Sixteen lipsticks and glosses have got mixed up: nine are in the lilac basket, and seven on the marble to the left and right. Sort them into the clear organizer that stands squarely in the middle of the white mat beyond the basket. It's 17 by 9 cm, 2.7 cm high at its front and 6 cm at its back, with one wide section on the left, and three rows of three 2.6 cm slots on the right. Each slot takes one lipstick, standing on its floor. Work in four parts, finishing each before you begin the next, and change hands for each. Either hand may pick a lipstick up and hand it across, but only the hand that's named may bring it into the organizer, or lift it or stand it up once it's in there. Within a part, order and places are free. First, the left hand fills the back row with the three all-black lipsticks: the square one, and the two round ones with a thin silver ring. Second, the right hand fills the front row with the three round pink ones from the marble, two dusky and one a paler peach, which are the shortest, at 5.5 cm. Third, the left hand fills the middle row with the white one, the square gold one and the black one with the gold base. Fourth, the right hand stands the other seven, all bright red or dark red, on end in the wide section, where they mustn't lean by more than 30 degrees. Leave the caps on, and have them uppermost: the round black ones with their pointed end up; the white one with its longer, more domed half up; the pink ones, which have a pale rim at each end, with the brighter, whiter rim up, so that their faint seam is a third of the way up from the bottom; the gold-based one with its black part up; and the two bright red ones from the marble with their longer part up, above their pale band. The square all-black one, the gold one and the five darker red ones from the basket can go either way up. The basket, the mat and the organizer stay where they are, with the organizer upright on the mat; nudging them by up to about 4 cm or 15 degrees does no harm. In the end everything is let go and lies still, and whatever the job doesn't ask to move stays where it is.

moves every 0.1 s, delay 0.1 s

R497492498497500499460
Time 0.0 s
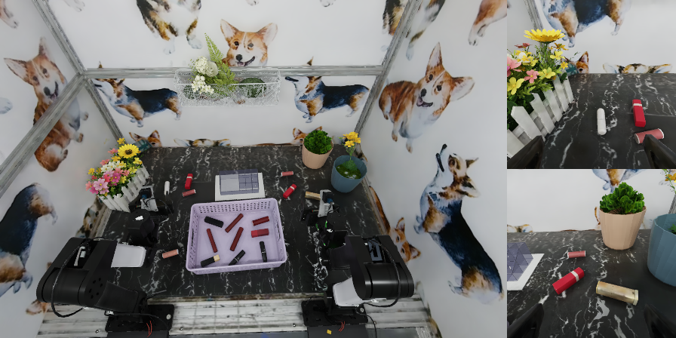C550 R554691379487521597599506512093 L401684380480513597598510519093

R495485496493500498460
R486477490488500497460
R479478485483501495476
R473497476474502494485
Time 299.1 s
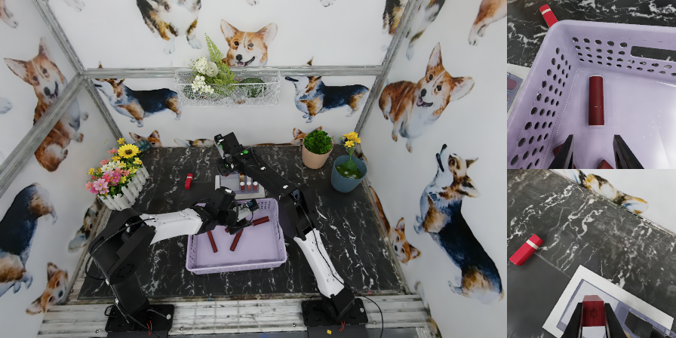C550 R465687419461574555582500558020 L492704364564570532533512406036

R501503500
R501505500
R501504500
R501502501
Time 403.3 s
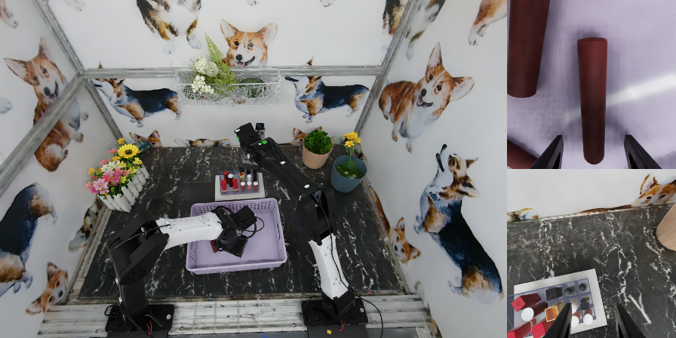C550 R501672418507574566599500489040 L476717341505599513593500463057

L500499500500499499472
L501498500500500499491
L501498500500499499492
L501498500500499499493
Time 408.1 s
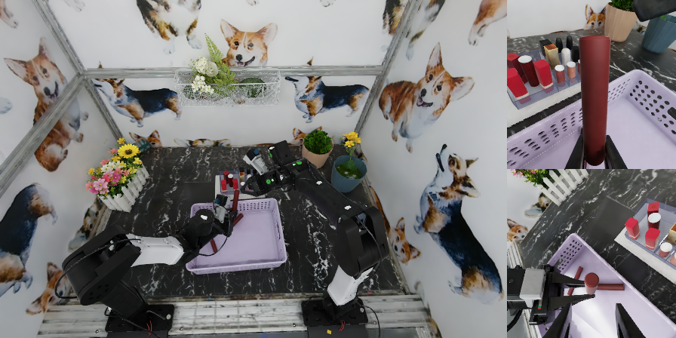C550 R488669376424564513554549569040 L478693367555537575583486447017

R499502502
R499501503
R499501503
R499501503
R499501503
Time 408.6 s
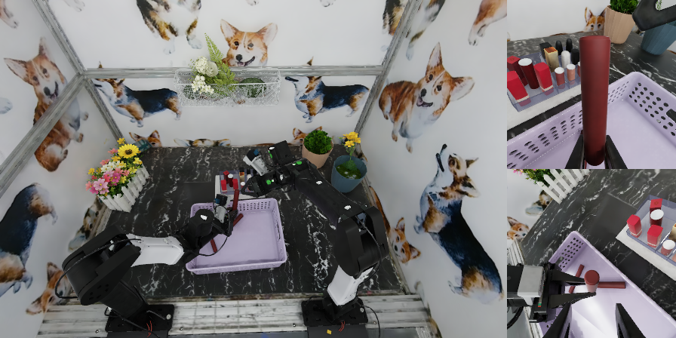C550 R488669375425565512553549569040 L478692368555536576583486446017

R499500502
hold
hold
hold
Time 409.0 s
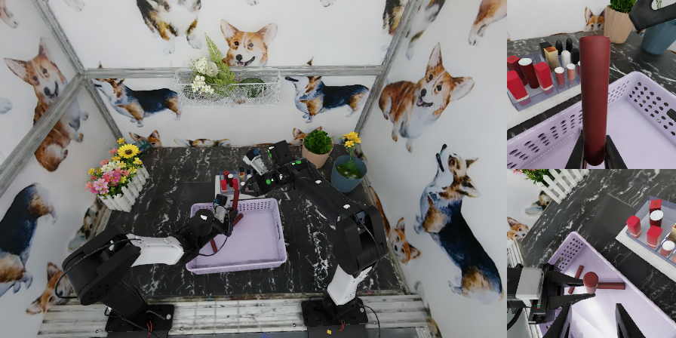C550 R488669375425565512553550569040 L478692368555536575583486446017

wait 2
R497502500
R494504500
R490507501
R487510502
R485512502501501500500
R487512503
R491510503
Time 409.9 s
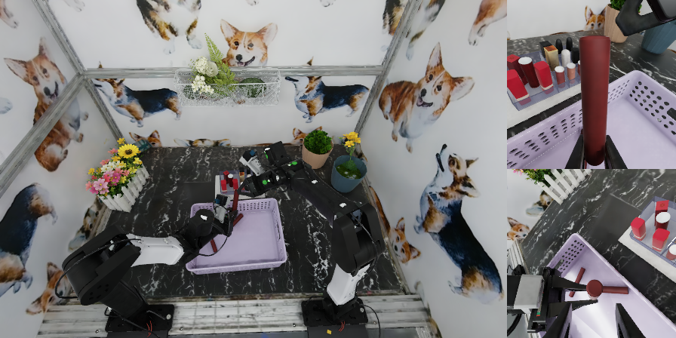C550 R484671376424564511552550569040 L478692367555536575583486446017

R493512503
R494513502
R494513501
R494513500500501498500
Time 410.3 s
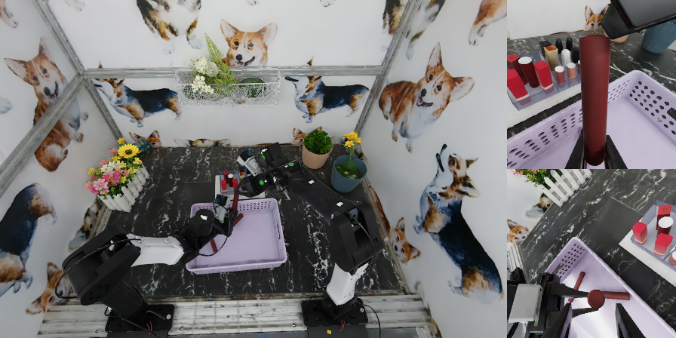C550 R482672377424563512552550570040 L478693367555536575583486446017

R494513500
R495512500
R496512500
R497511500
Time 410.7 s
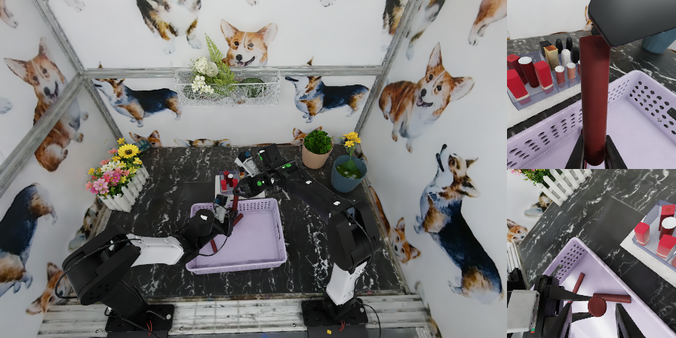C550 R481673377424564512552549570040 L478693367555537575583486446017

R497511500
R498510500
R499510499
R499509499
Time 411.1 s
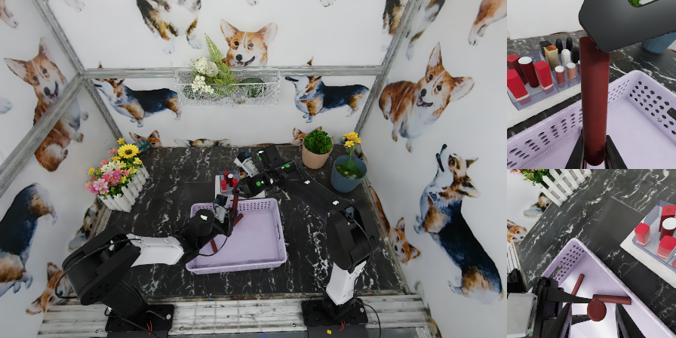C550 R480674377424564512552549570040 L478693367555537575583486446017

R499508499
R499507499
R499504500
R500502501
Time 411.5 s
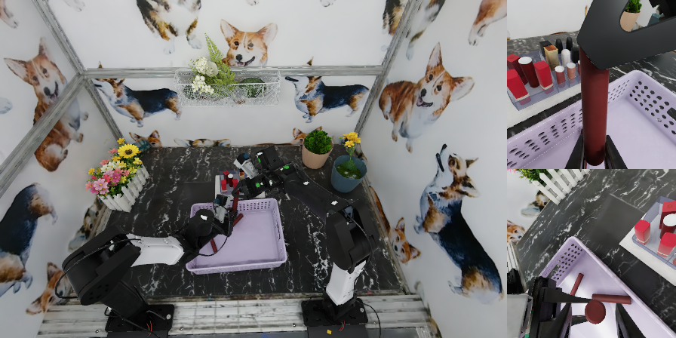C550 R480675377425565512553549569040 L478693367555537575583486446017

hold
hold
hold
R500501499500500500469
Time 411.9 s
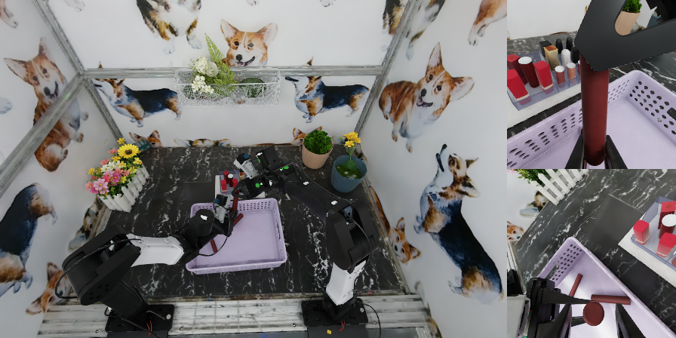C550 R480676377425565513554548569040 L478693367555537575583486446017

R500501499500500500469
R500500499500500500484
R500499500500500500492
R500499500500500500492
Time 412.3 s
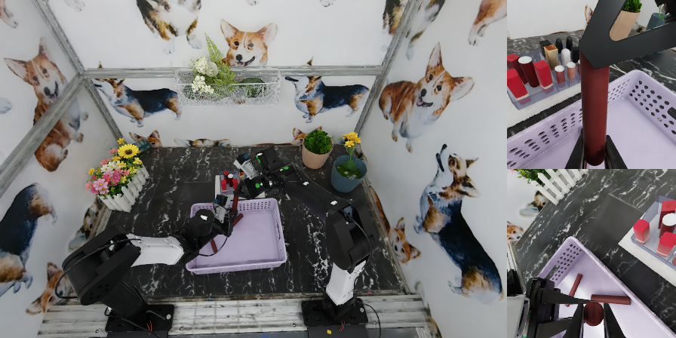C550 R480676377425565513554549569018 L478693367555537575583486446017

R500499500500500500492
hold
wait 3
L501499501500500500518
L501499501500500500518
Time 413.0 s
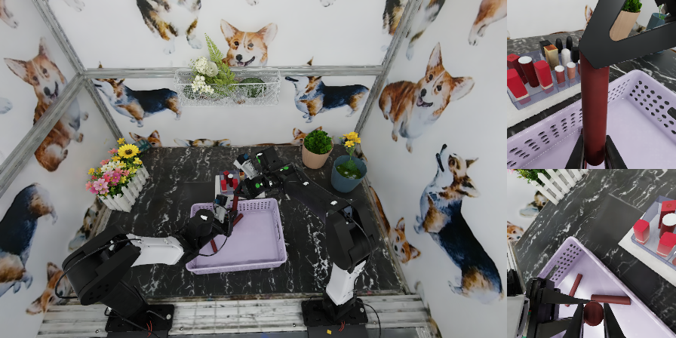C550 R480676377425565513554549569018 L478693367555537575583486446019

L501499501500500500514
hold
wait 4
L499498498
L497496495
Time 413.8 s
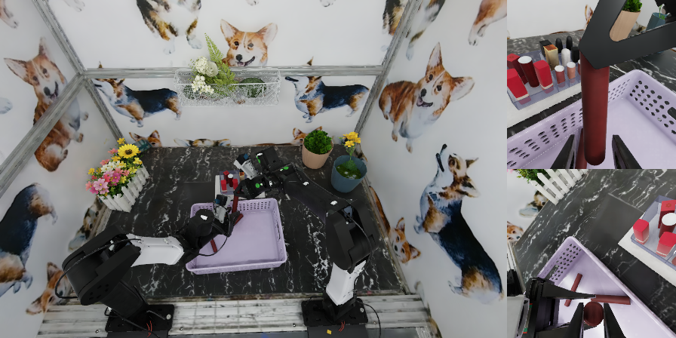C550 R480676377425565513554548569018 L478693367555537575583486446034

L492493490
L488492485
L485499483498500503514
L485506483496500505514
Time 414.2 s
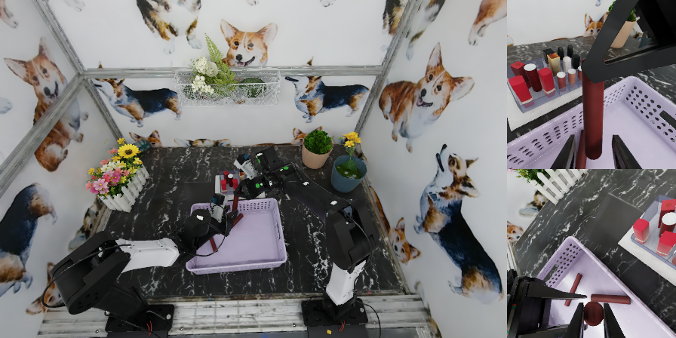C550 R480676377425565513554549569018 L476687366556534576583485446037

R497491506504501499490 L488517486494501509508
R495484512507501498490 L490525489492502512500
R489480524512502496490 L492530492492503514500
R485483533514503494490 L495528495492504514500
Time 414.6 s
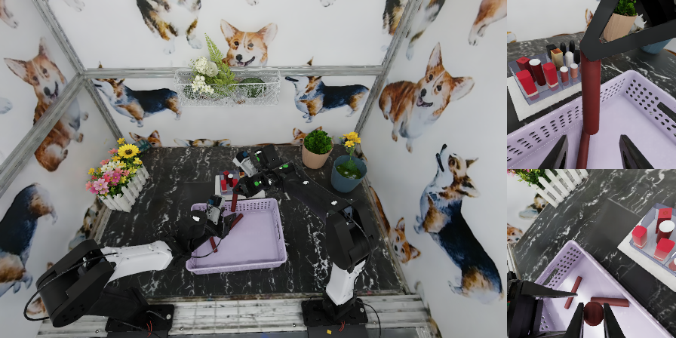C550 R478673379425564516554546570018 L474688363554539574583487446048

R489493529512503494490 L498521497494504511500
R489499532512503493490 L500518499494504510500
R489501535513503492490 L499520500494504510500
R487497539515503493490 L498522500493503510500
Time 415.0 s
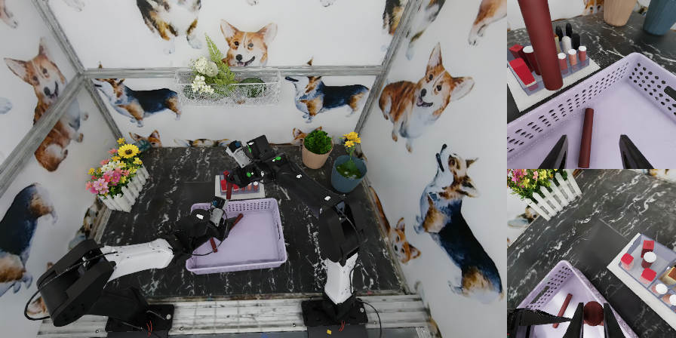C550 R473668388428565525558535574018 L474692362553548571582492444048

R485498540517503492490 L497522500493503510500
R485500541517504492490 L497522500493504510500
R486501541517504493490 L497520500493504510500
R488505537515503493490 L497520500493504509500
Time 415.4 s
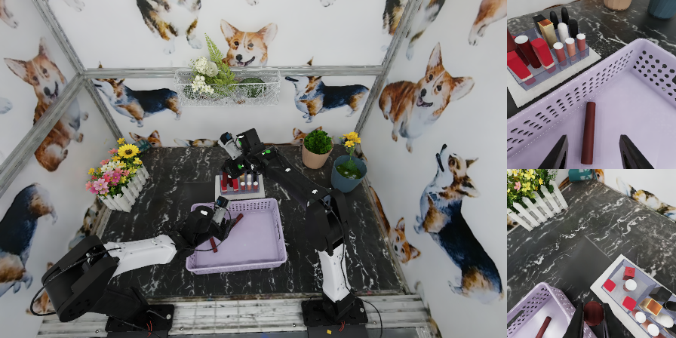C550 R467668400433565536561520577018 L474695362550555567581495442048

R491507533514503494490 L497519499494503508500
R492505529514503496490 L497518498494503507500
R493503525513502497490 L497516498495503507500
R493500522511502498490 L497514499496502506500
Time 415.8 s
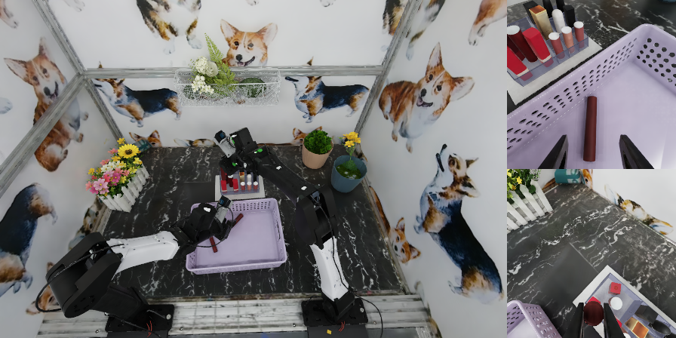C550 R464671408438565544564509576018 L474698362549560563580497440048

R493497520511501499490 L497513500496502505500
R494496516509501499490 L497512500496501504500
R496499511507501500490 L497513500496502505500
R496501509506501500490 L497514499495503506500
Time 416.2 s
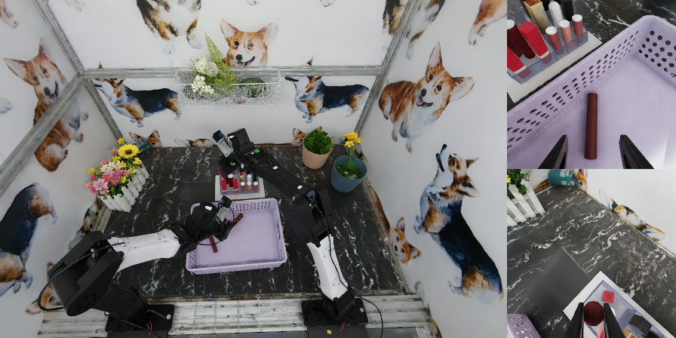C550 R463673412440564548565503576018 L473699362548563561580498439048

R497503507505500501490 L497516499495503507500
R498507506504500500490 L496516499494503507500
R499511505 L496517498494503507500
R500509505 L496515498495502505500
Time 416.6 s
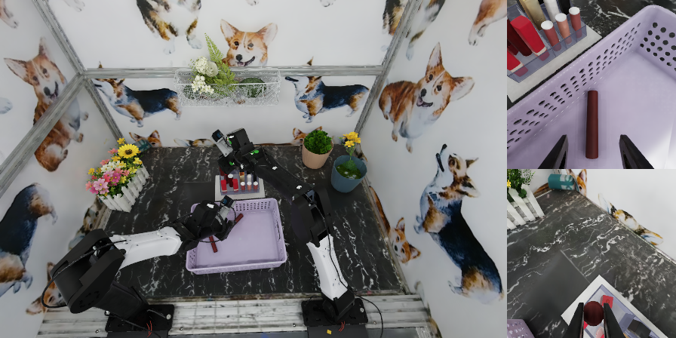C550 R462672412439562550564502576018 L473701363546567558578500438048

R499507504 L496513498496502504500
R499506504 L497511498497501503500
R500506504 L497510499497501503500
R500507504 L498509499497501502500
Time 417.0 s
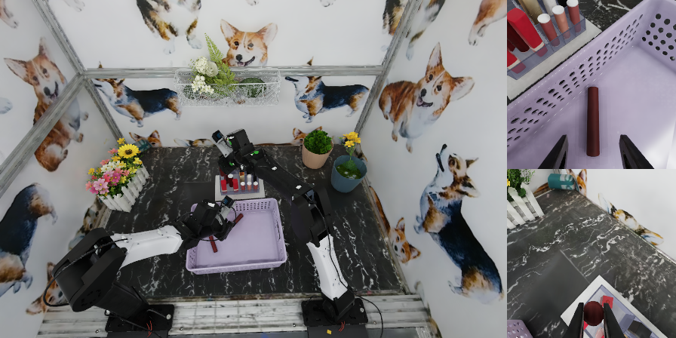C550 R462673412439562550564502577018 L473702362545569557578500437048

R500506504 L498509499498501502500
R500505503 L498508499
R499503503 L499505499
R500502502 L499503499
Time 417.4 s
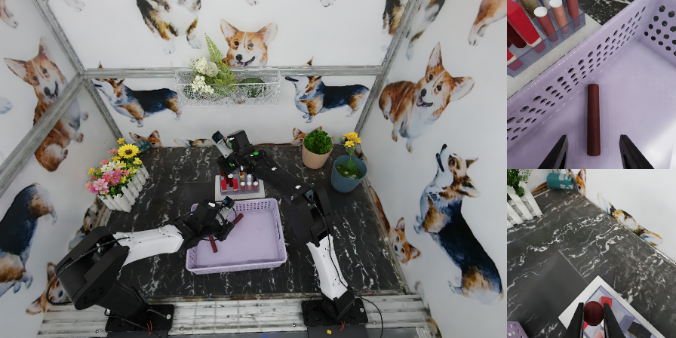C550 R462674413440561551564500576018 L473704362545570555577501437048

hold
hold
hold
hold
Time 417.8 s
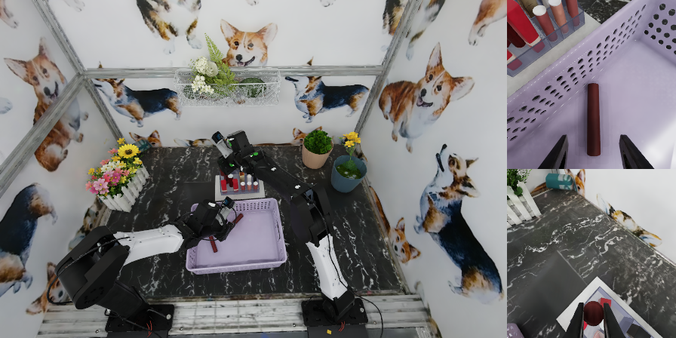C550 R462674414440561551564500576018 L473704362545570555577501436048

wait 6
R500502499
R501503499
R501504499
R500502500
R499500501
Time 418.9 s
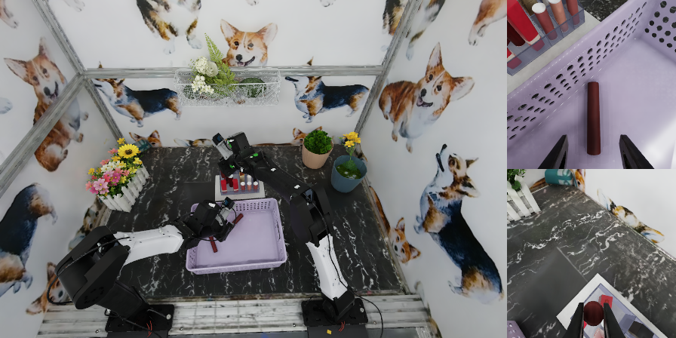C550 R463677413440563550564500576018 L472704362545571555577501436048

R499499502
R499500502
R499501502
R499501502
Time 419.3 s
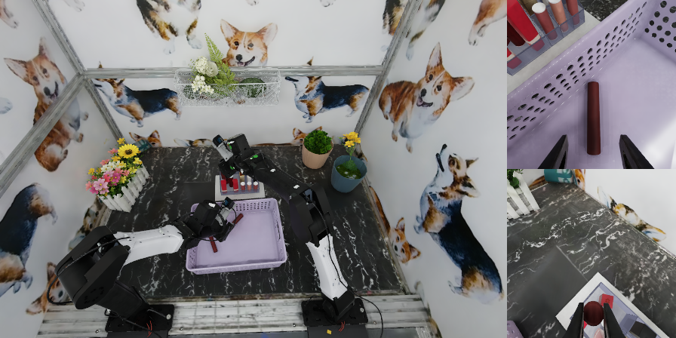C550 R463678413440563550564500576018 L472704362545571555577501436048

R499502502
R499502502
R499503502
R499503502
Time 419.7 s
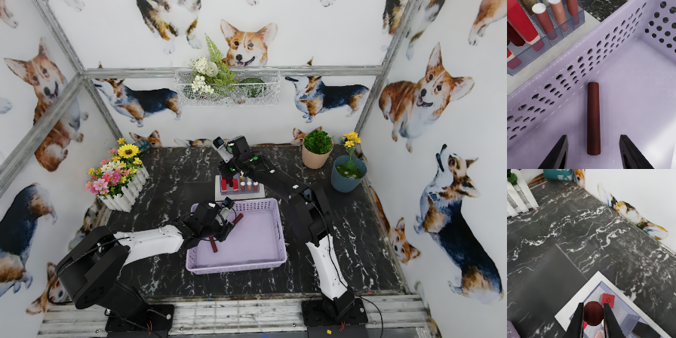C550 R463681413440563550564500576018 L472704362545571555577501436048

R499504502
R499502502
R499502502
R498503503
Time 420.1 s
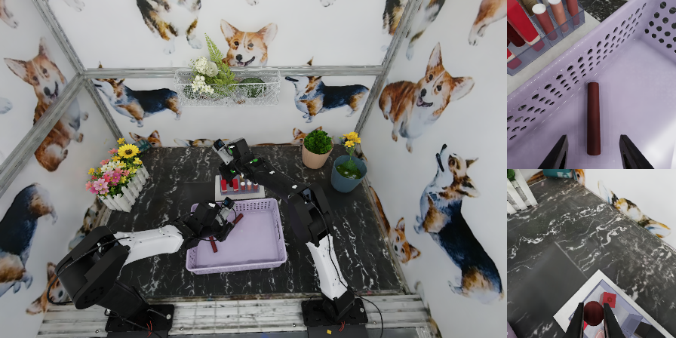C550 R463683413440563550564500576018 L472704362545571555577501436048

R498503502
R498504502
R499506502
R499506502
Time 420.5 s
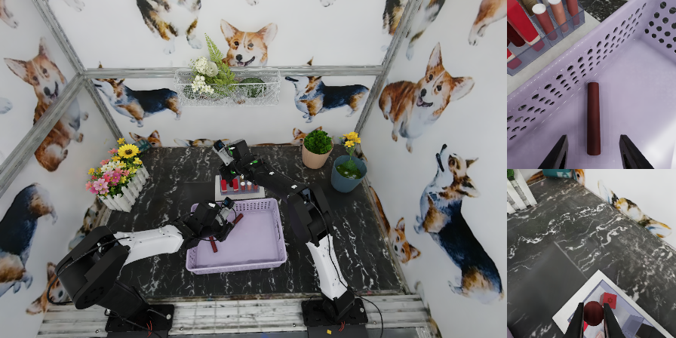C550 R463684413440562551564500576018 L472704362545571555577501436048

R498508502
R498508502
R498507502
R498507502
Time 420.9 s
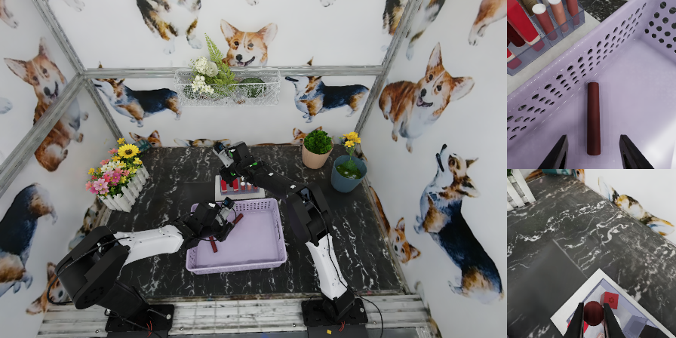C550 R463687413440562550564500576018 L472704362545571555577501436048

R498506502
R497506502
R497507502
R497507502
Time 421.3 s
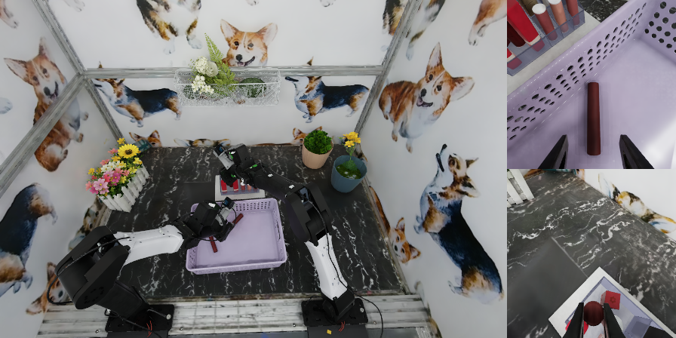C550 R463690413440562550564500576018 L472704362545571555577501436048

R497507501
R497507501
R497507501
R497504501
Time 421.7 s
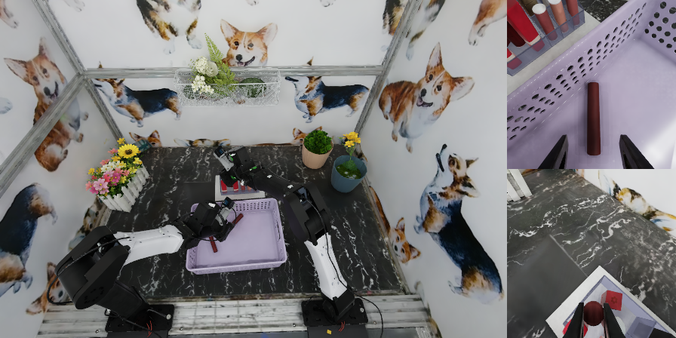C550 R463692413440562551565500576018 L472704362545571555577501436048

R497504501
R497503501
R497504501
R498505501
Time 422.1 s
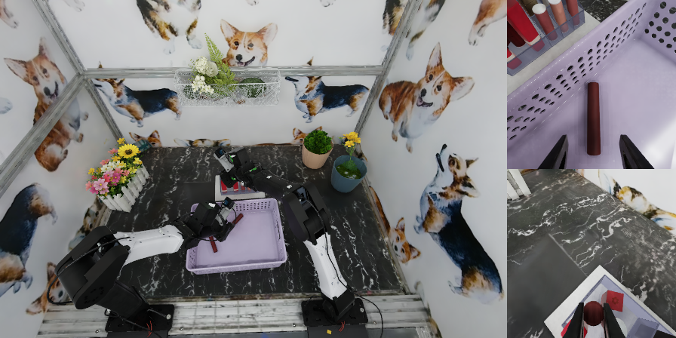C550 R463694413440562551565500576018 L472704362545571555577501436048

R498505501
R498504500
R498502501
R497500501
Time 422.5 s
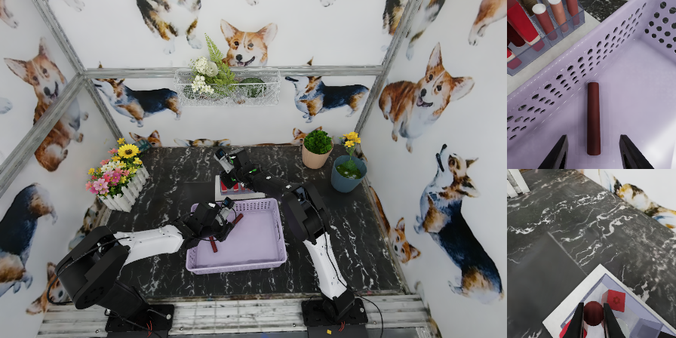C550 R463695413440562551565500576018 L472704362545571555577501436048

R498500501
R498500501
R498500500
R498500500
hold
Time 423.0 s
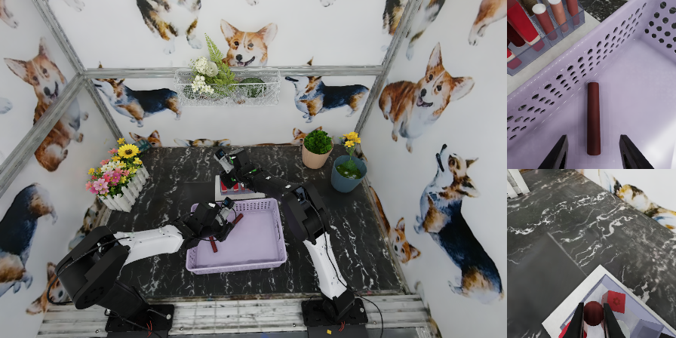C550 R462696413440562551565500576018 L472704362545571555577501436048

hold
hold
hold
hold
R500500500500500500520 L501503502
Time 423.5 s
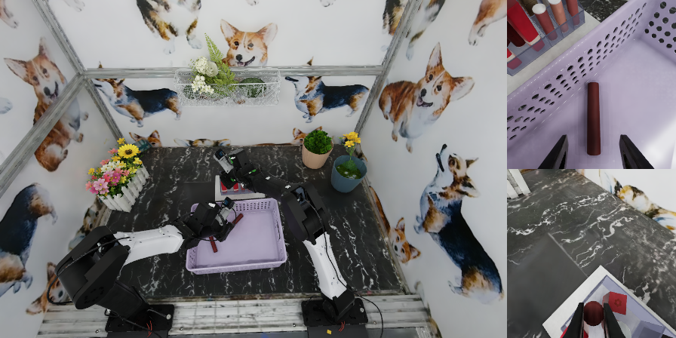C550 R462696413440561551564500576018 L472704362545571555577501436048

R500500500500500500520 L502507503
R500500500500500500515 L504513505
L505515507
L506515508
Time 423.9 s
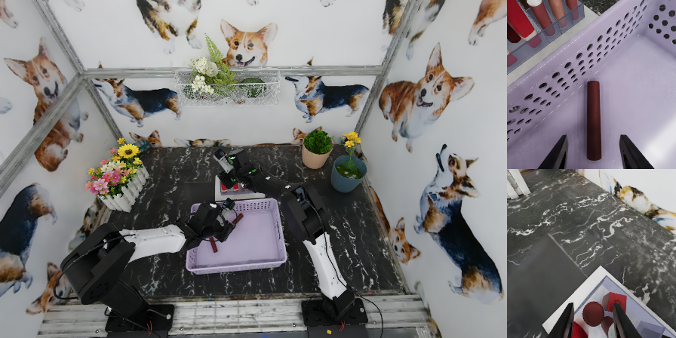C550 R462695413440561551564500576036 L473708363544572554577501436048

L507512509
L506506508
L506503507
L506502507
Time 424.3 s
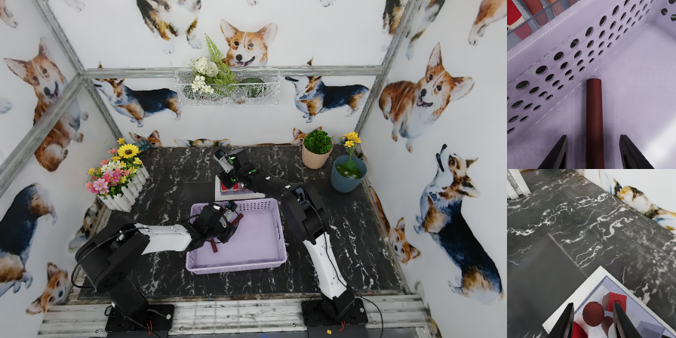C550 R462695413440561551564500576036 L474713364543573553577501436048

L506502507
L506503506
L506503507
L506500506
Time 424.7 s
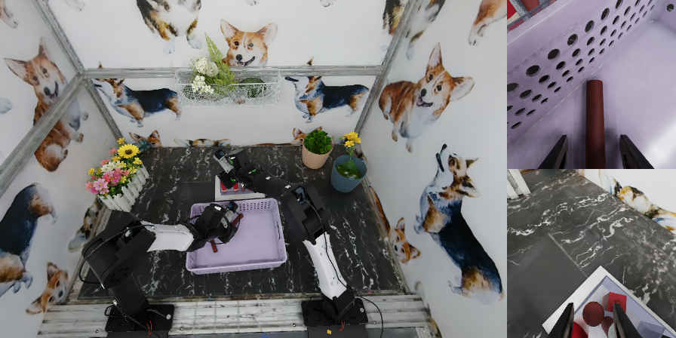C550 R462695413440561551564500576036 L474715365543572554577501436048

L506498506
L506497506
L505498506
L505498506
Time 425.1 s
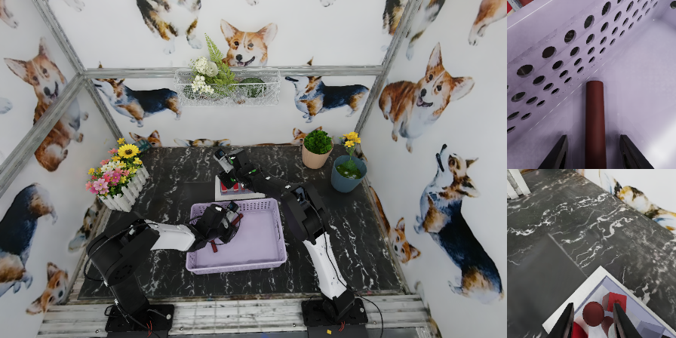C550 R462695413440561551564500576036 L475717366544572554577501436048

L504498505
L504498504
L503498503
L503498503
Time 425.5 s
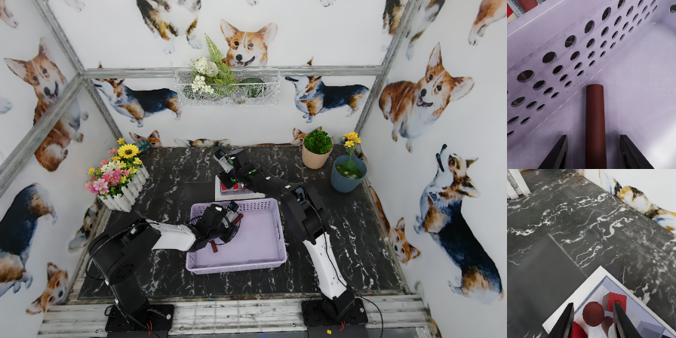C550 R462695413440561551564500576036 L475717366544571555577501436048

L503498502
L502498502
L501498501
hold
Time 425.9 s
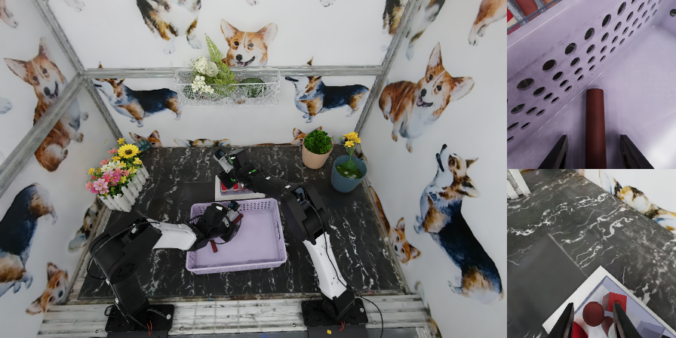C550 R462695413440561551564500577036 L476717367545571555577501436048

hold
L500500499499500500461
L501499499500500500461
L501499500500500500480
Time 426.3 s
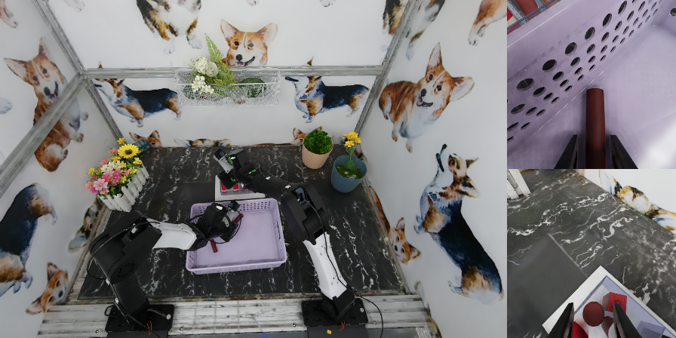C550 R462695413440561551564500577036 L476717367544571555577501436024

L501499500500500500493
L501499500500500500493
L501499500500500500493
hold
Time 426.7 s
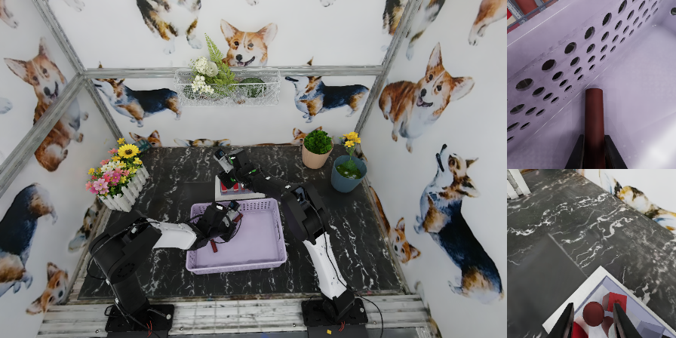C550 R462695413440561551564500577036 L476717367544571554577501436018

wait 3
R501499500 L499496499
R502497501499501500500 L498493497
R502494501 L496485494
R502490501 L493478491
R501483502 L493467492504500496490
R500475503 L493463493506500493490
